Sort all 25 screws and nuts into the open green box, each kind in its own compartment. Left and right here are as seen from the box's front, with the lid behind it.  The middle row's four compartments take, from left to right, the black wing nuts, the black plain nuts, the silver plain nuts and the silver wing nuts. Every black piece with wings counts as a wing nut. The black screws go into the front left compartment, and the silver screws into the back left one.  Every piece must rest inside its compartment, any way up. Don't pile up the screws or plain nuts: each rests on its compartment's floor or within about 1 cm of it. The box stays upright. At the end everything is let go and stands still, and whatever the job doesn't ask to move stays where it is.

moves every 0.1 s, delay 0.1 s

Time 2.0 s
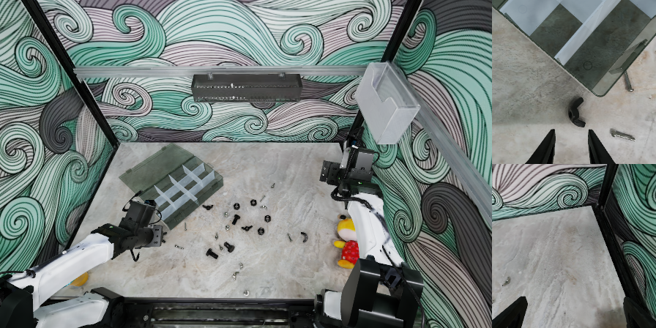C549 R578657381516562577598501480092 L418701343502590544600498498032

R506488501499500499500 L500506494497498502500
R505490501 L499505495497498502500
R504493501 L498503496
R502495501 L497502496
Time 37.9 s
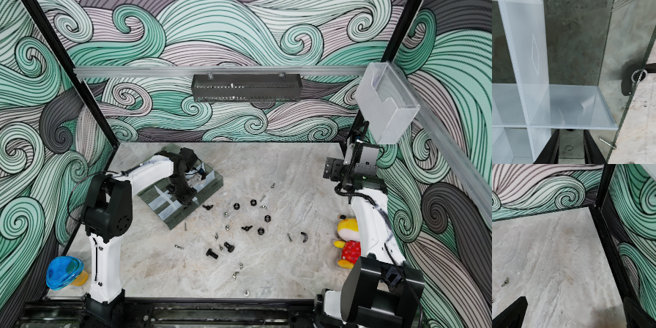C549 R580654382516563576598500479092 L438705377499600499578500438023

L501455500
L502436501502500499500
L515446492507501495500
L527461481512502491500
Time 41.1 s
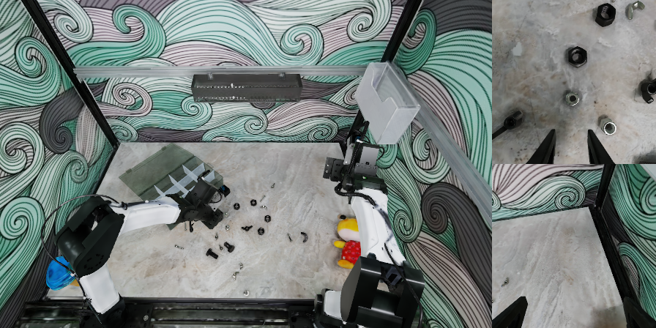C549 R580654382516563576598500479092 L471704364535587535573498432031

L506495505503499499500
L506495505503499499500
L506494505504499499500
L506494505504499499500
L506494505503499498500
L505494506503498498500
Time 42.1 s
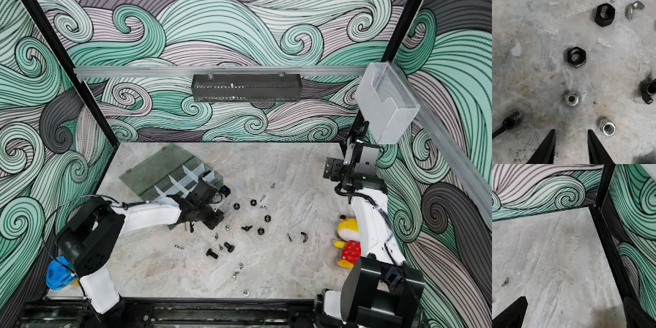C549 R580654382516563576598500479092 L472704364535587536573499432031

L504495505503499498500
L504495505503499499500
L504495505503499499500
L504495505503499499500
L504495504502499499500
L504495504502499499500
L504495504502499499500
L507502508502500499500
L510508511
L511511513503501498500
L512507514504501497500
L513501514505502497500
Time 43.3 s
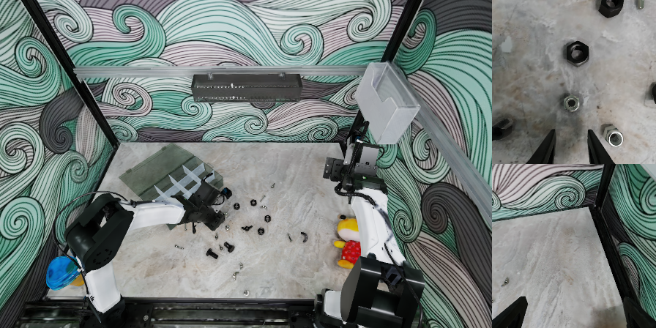C549 R580654382516563576598500479092 L472710364533588534573499432031

L512498514505502497500
L511498514504502497500
L511498513504502497500
L511498513504502497500
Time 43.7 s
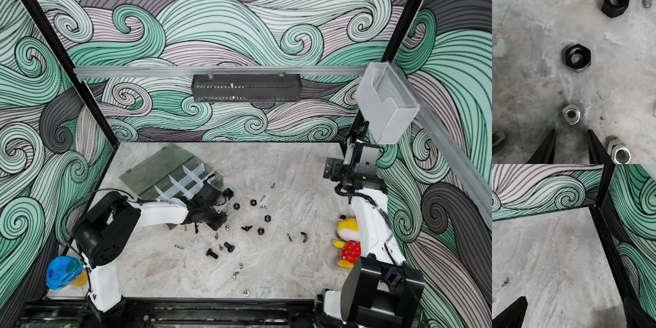C549 R580654382516563576598500479092 L474712366534587535573499432031

L509500511503502498500
L507500508503501498500
L505500505
L503500504
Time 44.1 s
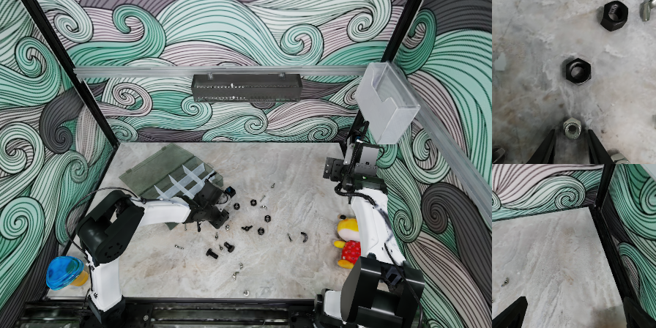C549 R580654382516563576598500479092 L476712368535586537573500431031

L502500503
L502500503
L502500503
L502500503
L502500503
L502500502
L501500502
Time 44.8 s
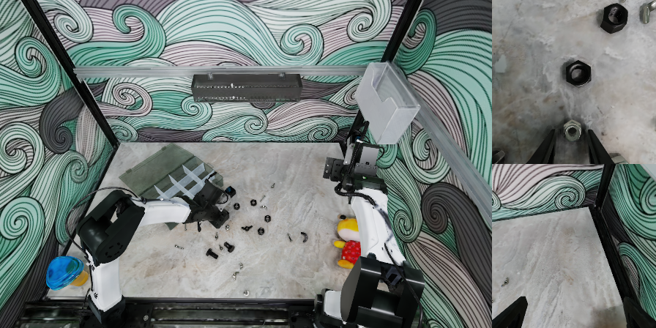C549 R580654382516563576598500479092 L476712369536585538573500431031

hold
hold
L501500501500501500469
L501500500500501500469
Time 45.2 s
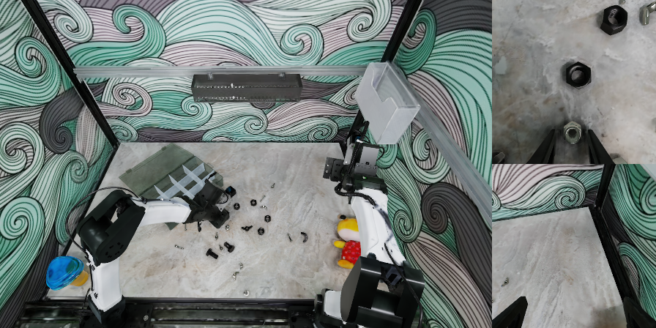C549 R580654382516563576598500479092 L476712369536585538572500431016

L501500500500501500486
L501500500500501500486
L500500500499501500486
hold
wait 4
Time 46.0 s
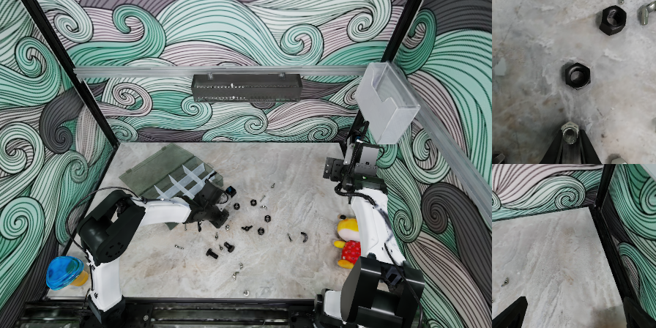C549 R580654382516563576598500479092 L476712369536585538572500430016

hold
hold
hold
L500486500
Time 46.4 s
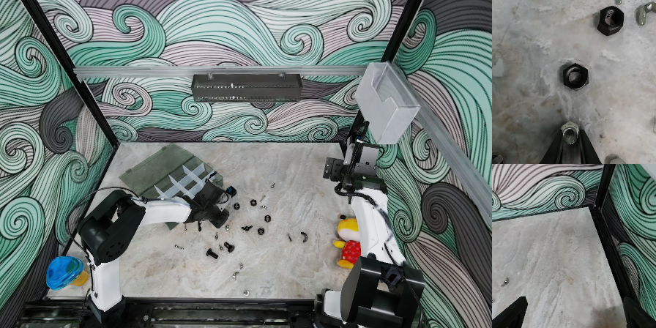C549 R580654382516563576598500479092 L477712369537585537571500430016

L500473500
L493452507499500500490
L486432514500501500490
L474424526498502499490
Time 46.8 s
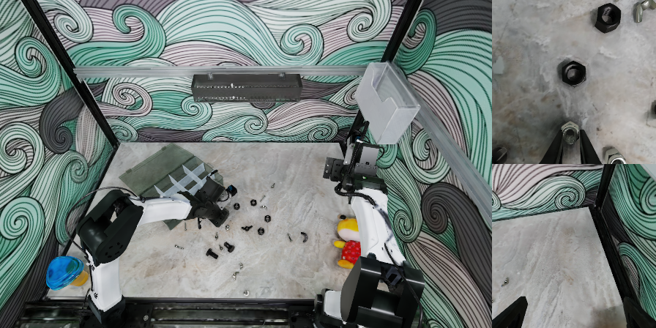C549 R580654382516563576598500479092 L476706370535588533571498429016

L461428533496503500490
L456456528493504503490
L456481519490505505490
L462500511487507505490
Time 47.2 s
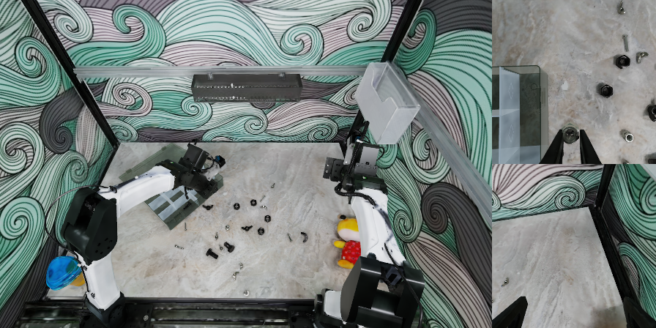C549 R580654382516563576598500479092 L466686384536587534572497430016

L474509504488507505490
L475508506489507503490
L473504512491506502490
L470501519493505502490
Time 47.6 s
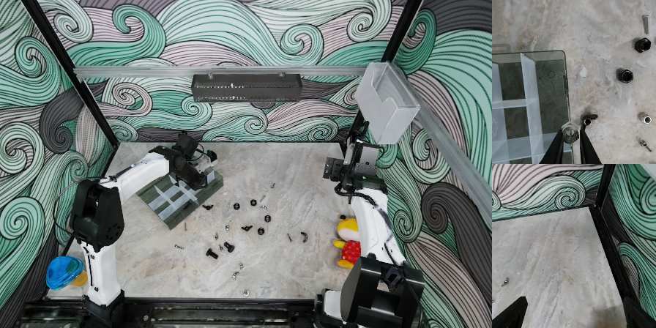C549 R580654382516563576598500479092 L456688390534592521568492427016

L473502516494504502490
L478506509494504502490
L485508504494504501490
L488508504495504501490
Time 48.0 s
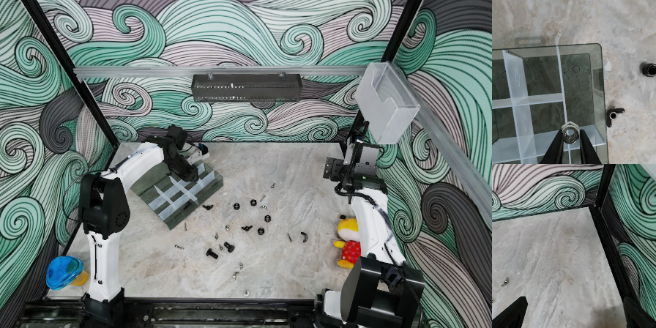C549 R580654382516563576598500479092 L447689397532593517568490427016

L490507504496503500490
L491505504497502500490
L490503504497501500490
L492502504
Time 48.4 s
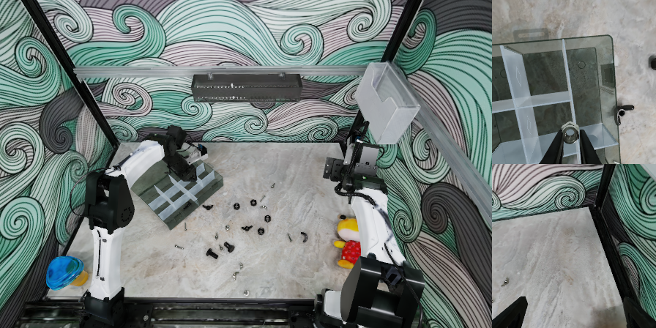C549 R580654382516563576598500479092 L444692399531594512566488425016

L494502503
L494503502498501500490
L494503503
L495501502
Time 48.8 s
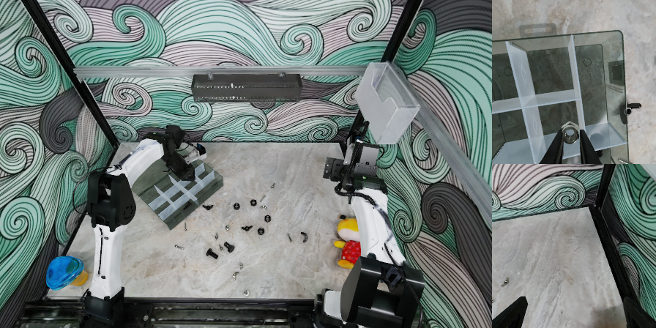C549 R580654382516563576598500479092 L443694400531594511565487425016

L496500500
L498498499
L499498499
L499498500
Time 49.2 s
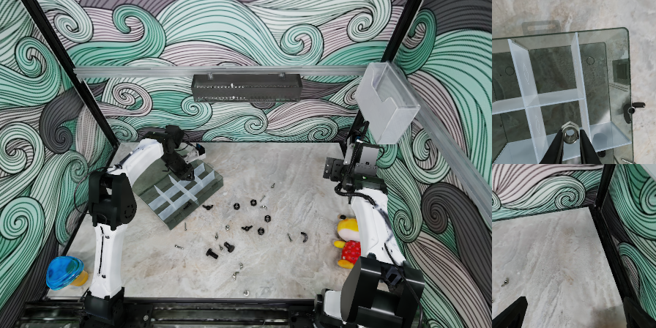C549 R580654382516563576598500479092 L442694400531595510565487425016

L499498500
L499498500
L499498500
L499498500
L499498500
L499498500
L499498500
L499498500
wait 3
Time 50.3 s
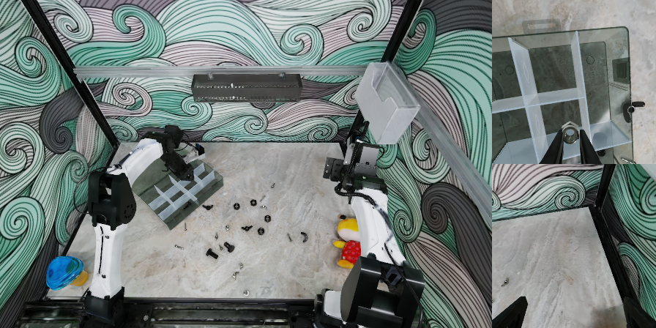C549 R580654382516563576598500479092 L442694400531595510565486425016

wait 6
L501508501
L501516501
L501522502
L500526501
L501524501
L501523502
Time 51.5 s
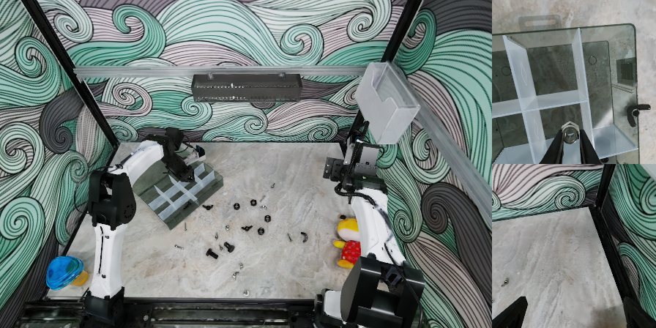C549 R580654382516563576598500479092 L442697401531594510565487425016

L500523501
L500523500
L500523499
L500523499
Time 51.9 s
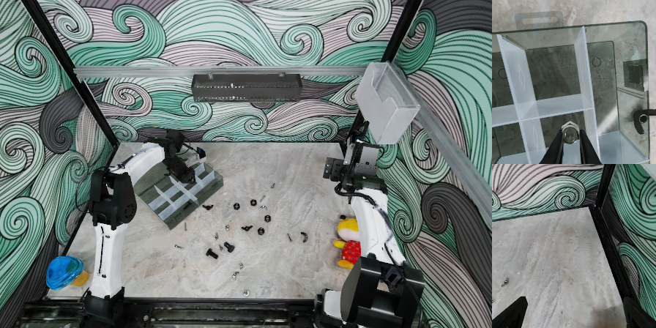C549 R580654382516563576598500479092 L442700401532594511565487425016

L500521499
L500518498
L499515498
L499513497
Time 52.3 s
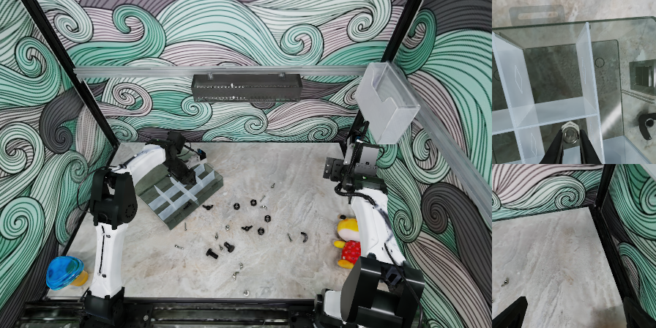C549 R580654382516563576598500479092 L442703402532594512565487425016

L499513497
L499513497
L499513497
L499513497
L499513497
L499513497
L499512497
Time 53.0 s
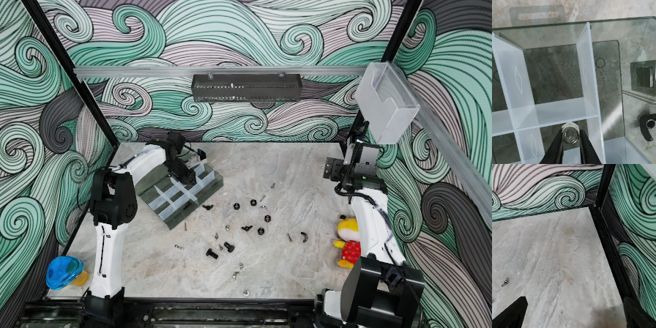C549 R580654382516563576598500479092 L442704402532594511565487425016

L499508498
L499503499
hold
hold
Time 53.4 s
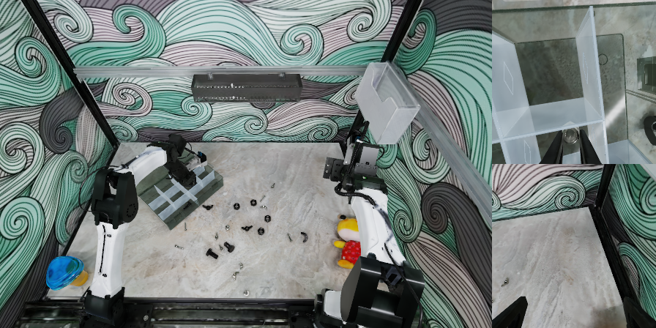C549 R580654382516563576598500479092 L442706401531594510565486425016

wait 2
L500499500500500500514
L500499500500500500508
L500499500500500500506
hold
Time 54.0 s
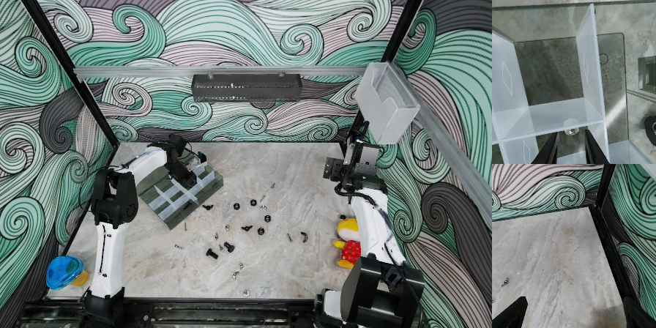C549 R580654382516563576598500479092 L442706401531594510565486425024

hold
hold
hold
L500485500
L500472500
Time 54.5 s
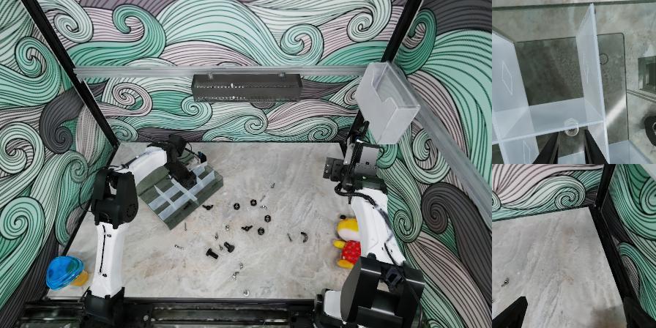C549 R580654382516563576598500479092 L442706401531594509565486425024

L499450500
L499432500
L487441488500497501500
L474459474498494502500
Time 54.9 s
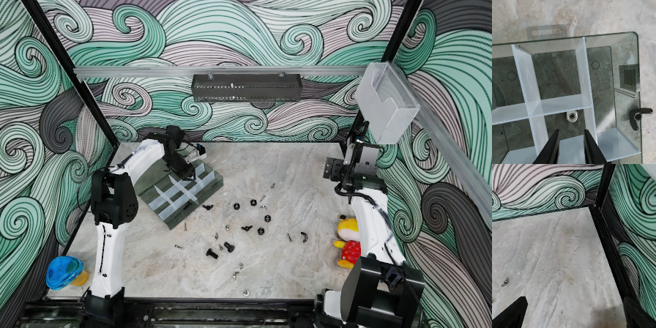C549 R580654382516563576598500479092 L442691404532594513565488425024

L464477462496492503500
L460482465498490503509
L461482473502490503509
L463483478505490504505
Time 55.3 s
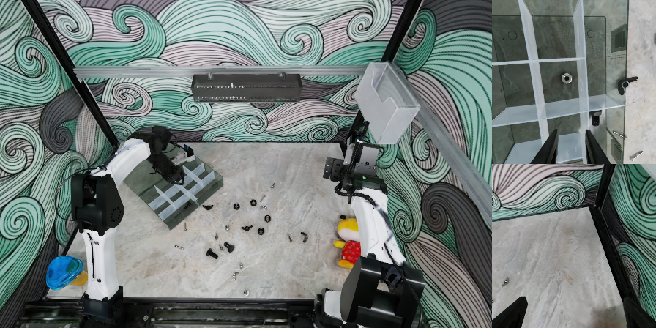C549 R580654382516563576598500479092 L432689392529595507570484430029

L473484487506492503500
L472486487506491504500
L470489486505491504500
L464491479504489505500
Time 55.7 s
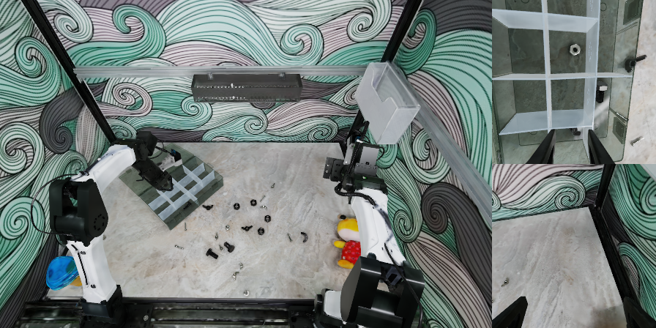C549 R580654382516563576598500479092 L422689385527596510575485436032

L470489485504491504500
L471489486505491504500
L470491485505491504500
L465495478504490505500
